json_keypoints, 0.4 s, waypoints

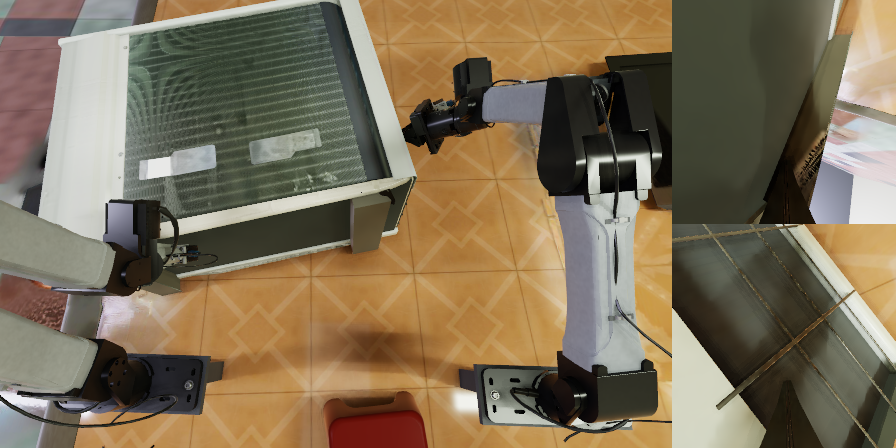R 519 -118 244, 17 77 -62, -51 -47 -72, 0. L 215 422 280, 29 66 -69, -92 -3 -40, 0. Camera 54 0 887, 36 2 -93, 3 -100 -1
{"right": {"points": [499.4, -210.2, 318.3, 524.5, -113.5, 251.3, 514.3, -122.9, 236.8]}, "left": {"points": [180.6, 342.4, 363.3, 205.7, 421.3, 275.9, 224.1, 421.8, 283.9]}}

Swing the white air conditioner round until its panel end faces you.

{"right": {"points": [484.6, -180.1, 333.6, 503.2, -79.9, 269.4, 493.8, -89.6, 254.7]}, "left": {"points": [172.2, 368.2, 375.5, 190.7, 456.7, 296.0, 209.0, 457.7, 303.9]}}
